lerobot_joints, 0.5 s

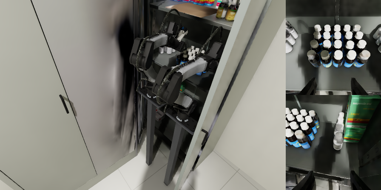R joints 0 42 40 -29 -9 -5, 277 -101 197, 84 15 -52, 17 -98 0, 56. L joints 18 54 45 -24 15 10, 313 182 207, 86 0 -52, 0 -100 0, 55. Camera -564 -450 696, 48 58 -66, 77 -64 0
{"right_j1.pos": -0.1, "right_j2.pos": 42.4, "right_j3.pos": 39.6, "right_j4.pos": -28.9, "right_j5.pos": -8.7, "right_j6.pos": -5.4, "right_grip.pos": 60, "left_j1.pos": 18.2, "left_j2.pos": 53.6, "left_j3.pos": 45.5, "left_j4.pos": -24.0, "left_j5.pos": 15.3, "left_j6.pos": 9.5, "left_grip.pos": 59}

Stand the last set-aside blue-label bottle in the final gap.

{"done": true}
